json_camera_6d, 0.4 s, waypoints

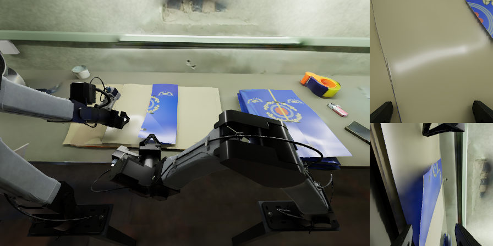R -118 68 575, -9 -59 80, 13 -81 -58, 51. L -286 -25 690, 23 1 97, 94 25 -23, 91. Camera 536, 1 -66 -75
{"right": {"position": [-0.118, 0.068, 0.575], "rotation": [-0.987, -0.051, -0.151, 0.129, -0.807, -0.576], "gripper": 0.051}, "left": {"position": [-0.286, -0.025, 0.690], "rotation": [0.250, -0.967, -0.048, 0.940, 0.255, -0.226], "gripper": 0.091}}

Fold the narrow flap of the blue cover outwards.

{"right": {"position": [-0.127, 0.068, 0.576], "rotation": [-0.988, -0.049, -0.148, 0.126, -0.808, -0.576], "gripper": 0.050}, "left": {"position": [-0.283, -0.016, 0.697], "rotation": [0.287, -0.958, -0.024, 0.927, 0.284, -0.243], "gripper": 0.092}}
